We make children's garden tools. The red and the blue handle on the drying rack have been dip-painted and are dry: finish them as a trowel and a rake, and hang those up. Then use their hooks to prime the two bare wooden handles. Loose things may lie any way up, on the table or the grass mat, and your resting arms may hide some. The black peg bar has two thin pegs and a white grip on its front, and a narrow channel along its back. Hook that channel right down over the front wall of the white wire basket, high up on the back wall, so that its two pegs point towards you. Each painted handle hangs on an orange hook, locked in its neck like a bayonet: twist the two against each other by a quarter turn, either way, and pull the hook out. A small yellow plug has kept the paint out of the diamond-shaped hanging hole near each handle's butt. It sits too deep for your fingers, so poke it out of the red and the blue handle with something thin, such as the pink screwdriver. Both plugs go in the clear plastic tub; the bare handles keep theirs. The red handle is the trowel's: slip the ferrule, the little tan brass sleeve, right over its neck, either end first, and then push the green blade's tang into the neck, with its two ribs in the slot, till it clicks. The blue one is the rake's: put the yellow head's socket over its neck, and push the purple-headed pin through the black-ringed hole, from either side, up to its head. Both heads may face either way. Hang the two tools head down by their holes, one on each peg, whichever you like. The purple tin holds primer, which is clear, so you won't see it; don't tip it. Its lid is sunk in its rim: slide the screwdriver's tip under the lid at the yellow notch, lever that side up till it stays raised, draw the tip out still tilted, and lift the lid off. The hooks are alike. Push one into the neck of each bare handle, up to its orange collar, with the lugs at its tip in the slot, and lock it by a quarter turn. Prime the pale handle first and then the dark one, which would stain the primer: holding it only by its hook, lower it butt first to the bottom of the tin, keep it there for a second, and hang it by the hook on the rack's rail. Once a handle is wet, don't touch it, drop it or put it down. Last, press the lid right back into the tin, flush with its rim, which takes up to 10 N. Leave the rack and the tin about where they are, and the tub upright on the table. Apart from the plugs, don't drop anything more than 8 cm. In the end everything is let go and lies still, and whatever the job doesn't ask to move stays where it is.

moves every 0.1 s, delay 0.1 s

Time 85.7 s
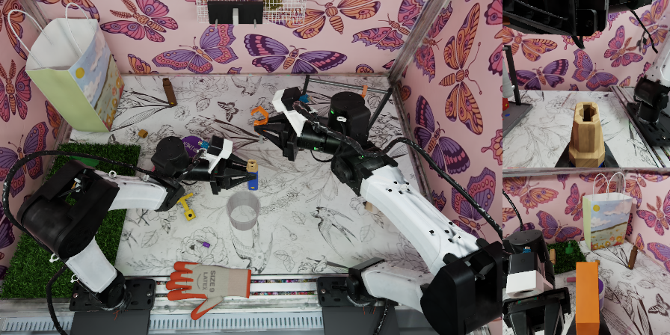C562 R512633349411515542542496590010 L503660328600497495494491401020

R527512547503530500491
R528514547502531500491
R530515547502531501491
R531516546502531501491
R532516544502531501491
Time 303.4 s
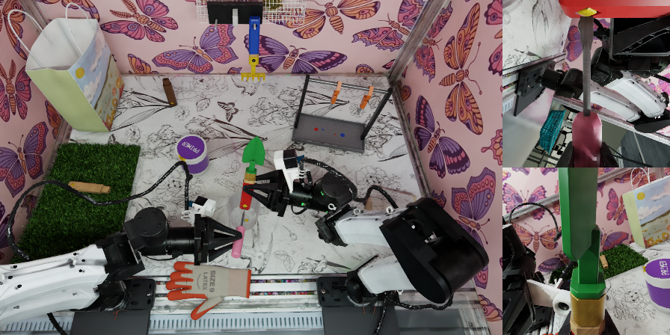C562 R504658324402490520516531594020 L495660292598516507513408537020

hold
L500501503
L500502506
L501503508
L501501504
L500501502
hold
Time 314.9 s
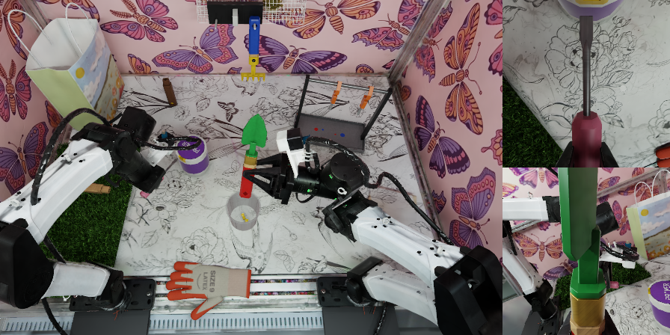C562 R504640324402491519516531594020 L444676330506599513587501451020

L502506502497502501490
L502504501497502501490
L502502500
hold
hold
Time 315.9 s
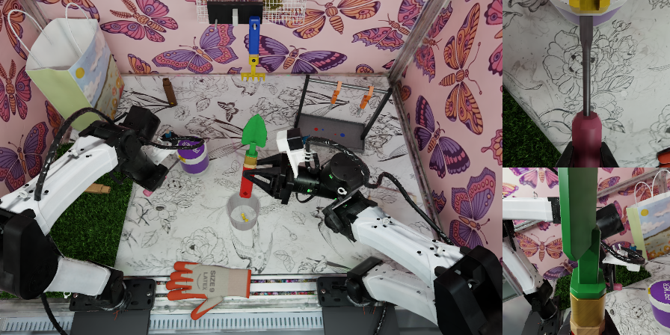C562 R504640324402491519516531594020 L445677332505599512587501450020

L499500498
L499500498
hold
hold
L501501502
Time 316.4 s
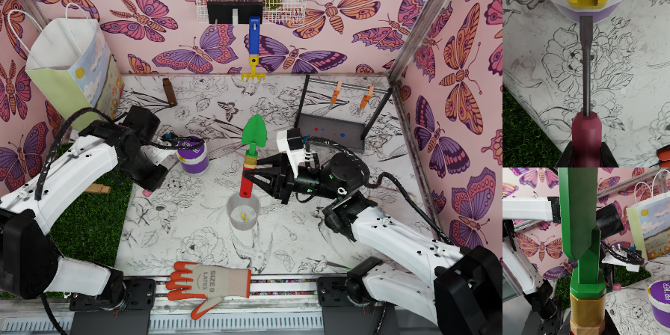C562 R504640324402491519516531594020 L445677331505599511586501450020

L502501504
L503502505
L504503506
L504502506
L504502507
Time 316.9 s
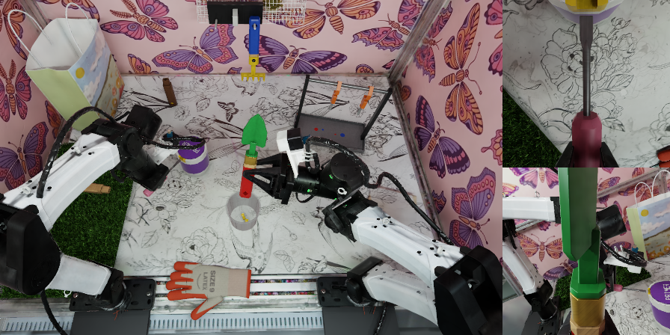C562 R504640324402491519515531594020 L445678332504599509586501449020

L503501506
L502500505
L502500504
L502500504
L502500504
L501500503
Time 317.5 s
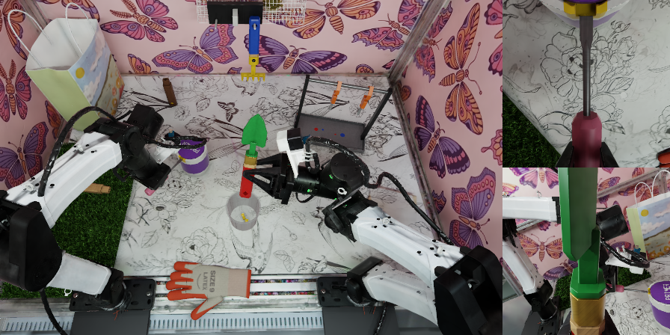C562 R504640324402491519515531594020 L446678333505599510586501449020

L501500502
hold
hold
hold
hold
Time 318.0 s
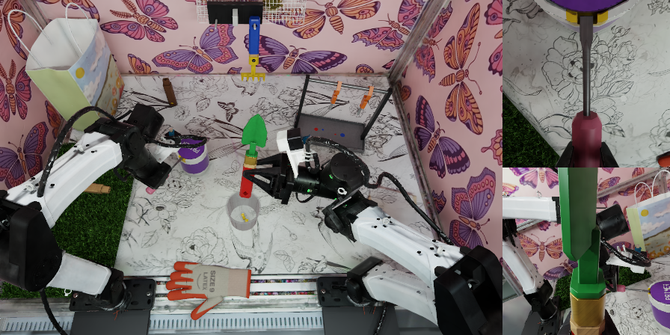C562 R504640324402491519515531594020 L446678334505599511586501449020

L498500497
L497499496
L498499496
L498500497
L499501497
L500502498
L500502498
L499502497
L499502497
L499502497
L499502497
L499502497
L499501497
L499500498
hold
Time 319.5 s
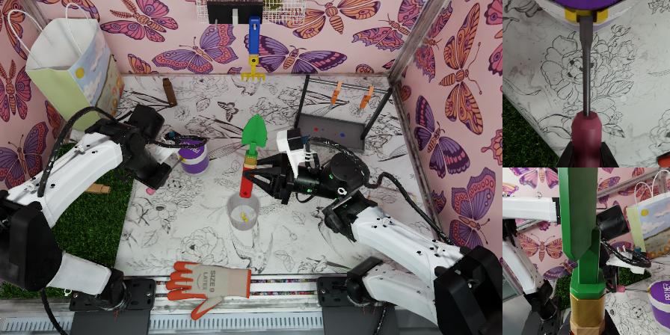C562 R504640324402491519516531594020 L446679333505599511586501450020

hold
L501501501
L502502502
L502502504502500499490
L503503505502500498490
L503504505503500498490
L503503506504500497490
L503503508505500497490
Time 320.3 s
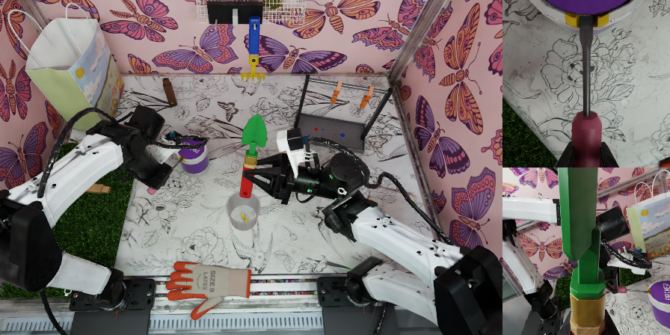C562 R504640324402491519516531594020 L447680334506599513586502450020

L503502508506500496490
L505503510510500494490
L507503512514501491490
L506504512518501489490
L506504513521501487490
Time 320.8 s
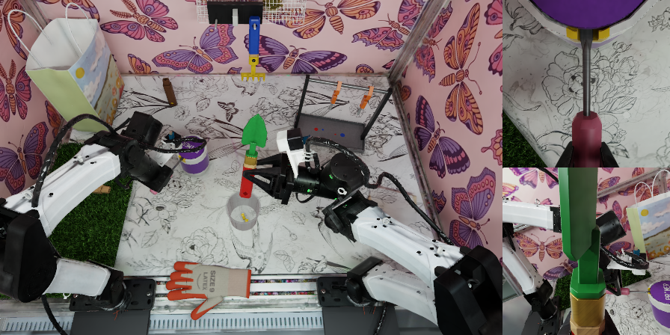C562 R504640324402491519516531594020 L447683335512596524587502450020

L506504514523502486490
L507503515524502486490
L508502518525502486490
L509500520526503486490
L509499520526503487490
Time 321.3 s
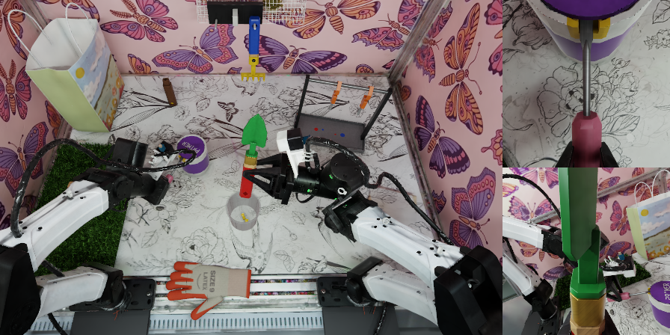C562 R504640324402491519516531594020 L447689334524587544587500452020

L508497519526503487490
L507498517523502489490
L506497514519502491490
L505495513515502493490
L505495511511502494490
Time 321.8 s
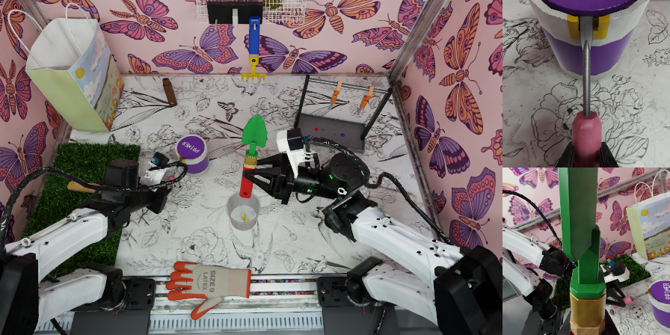C562 R504640324402491519516531594020 L447696334535571561587499451020

L504495510509502495490
L504497508508502496490
L503497507506502497490
L503498506505501497490
L502499504504501497490
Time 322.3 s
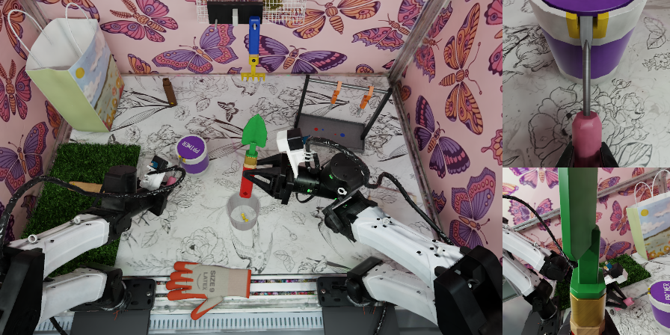C562 R504640324402491519516531594020 L448697335537567565587499451020

L502499503503501498490
L502498503502501498490
L502498504502501498490
L502498504502501498490
L502498504502501498490
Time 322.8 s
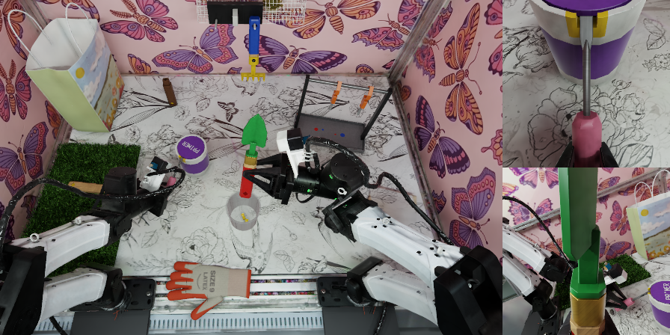C562 R504640324402491519516531594020 L448697335538566565587499451020

L502498503
L502498503
L501498502
L501498502
L501498502
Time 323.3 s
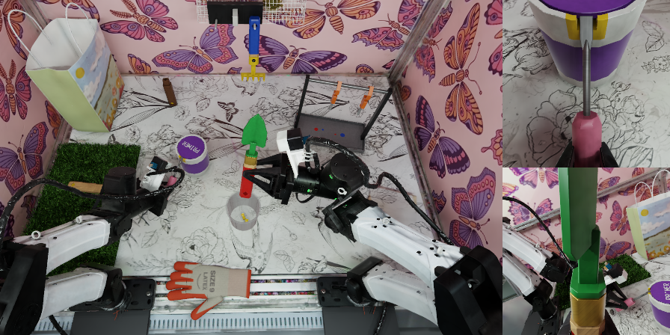C562 R504640324402491519516531594020 L448697335539565565587498450020

L501498502
L501498502
L500498502
L500498502
L501498501
L500498501
L500498501
L500498501
L500498501
L499499499502501500490
L498500497
L497502494
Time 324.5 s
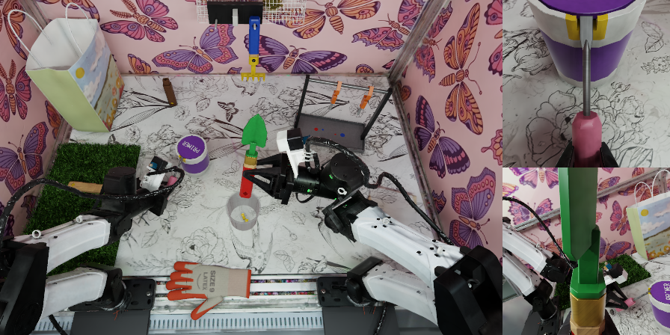C562 R504640324402491519516531594020 L448697336540564566587498450020

L496505492
L495506491
L496506491
L496505492
L496505492
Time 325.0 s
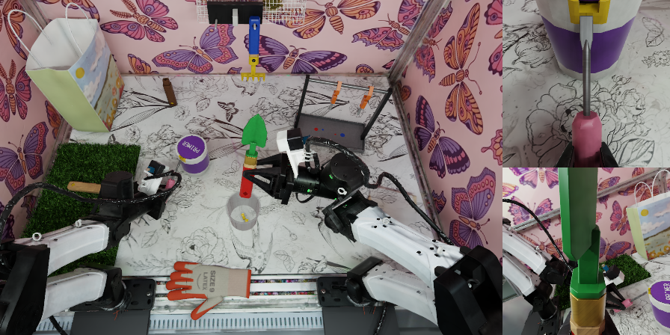C562 R504640324402491519516531594020 L446699333540563566587498450020

L495505492499500501490
L497504494
L498503495
L499504495
L499504495
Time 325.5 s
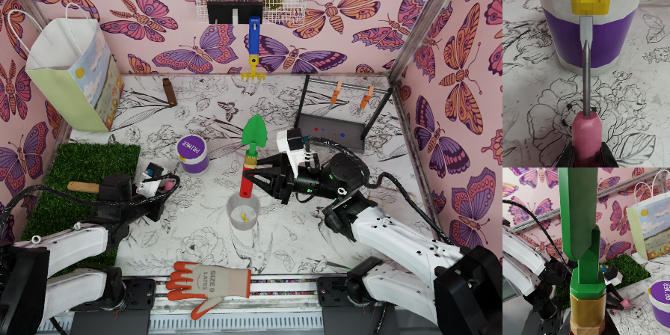C562 R504640324402491519516531594020 L446700333540563567587498451020

L499504495
L499504495
L499503496
L499503497
L499503497
L499502498
L499502498
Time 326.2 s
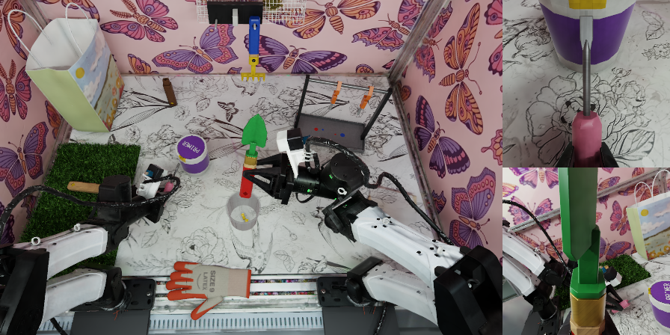C562 R504640324402491519516531594020 L445700332539564566587498450020

hold
hold
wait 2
L500501498498500501490
L500502496496501502490
L498503491492500504490
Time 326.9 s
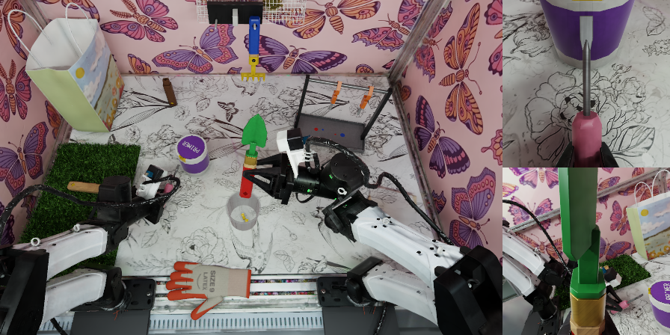C562 R504640324402491519516531594020 L445701331539565565587498450020

L496505488488500506490
L494501488485500508490
L493496489484499510490
L493490489484500511490
L492487488483500512490
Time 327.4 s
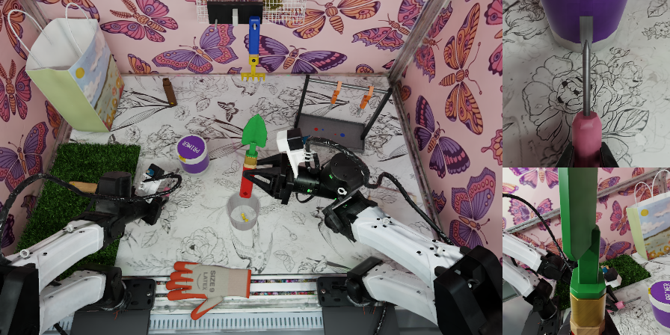C562 R504640324402491519516531594020 L444698328535576555586497450020

L491487487482499512490
L491486488482499512490
L492488487480499513490
L492490485477499514490
L493488487475499515490
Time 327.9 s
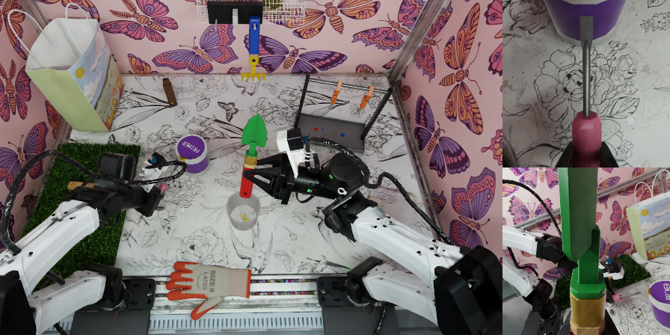C562 R504640324402491519516531594020 L443689328525588540586499449020

L494484490475498516490
L495481494477498515490
L496482495480497514490
L495486495483497512490
L496489495486498510490
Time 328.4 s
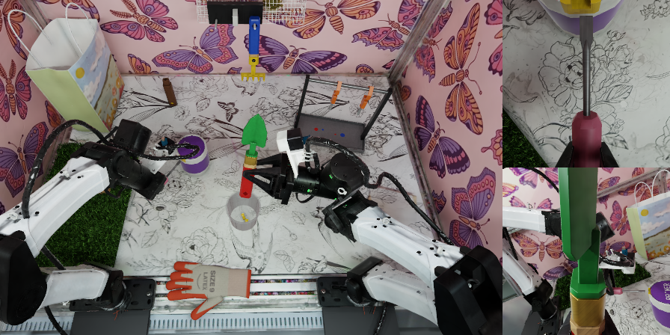C562 R504640324402491519516531594020 L445680331512597520585500448020

L496492496489498508490
L497494497492498507490
L496497495494498505490
L496499495495498505490
L496500496496498504490
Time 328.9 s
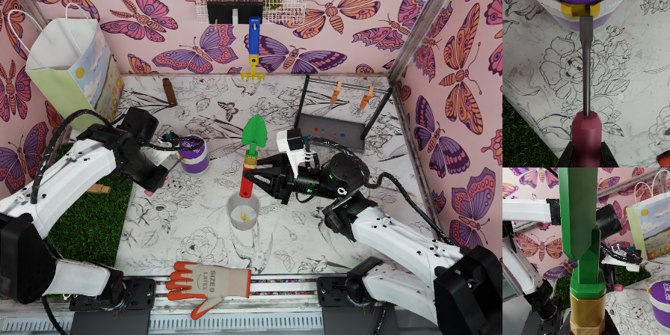C562 R504640324402491519516531594020 L446678332509599514585500448020

L497499498497498504490
L498499500498498503490
L498499500498499503490
hold
hold
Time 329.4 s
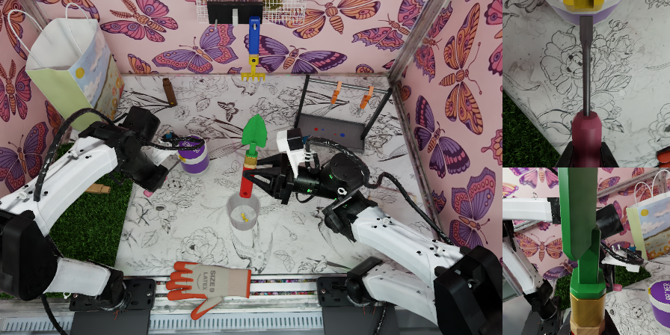C562 R504640324402491519516531594020 L445677331506599511586501449020

hold
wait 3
L502500503501500499490
L504501505502501498490
L505502507
L505502508
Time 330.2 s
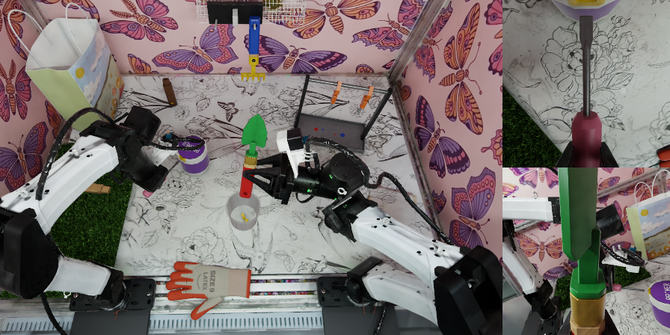C562 R504640324402491519516531594020 L445678331505599510586501449020

L505502508
L505501508
L504500507
L503500505
L503500504
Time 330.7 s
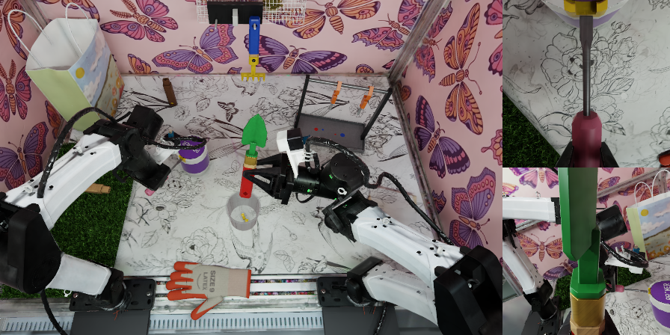C562 R504640324402491519516531594020 L446679333505599511586501449020

L503500504
L503500504
L502500503
L502500502
hold
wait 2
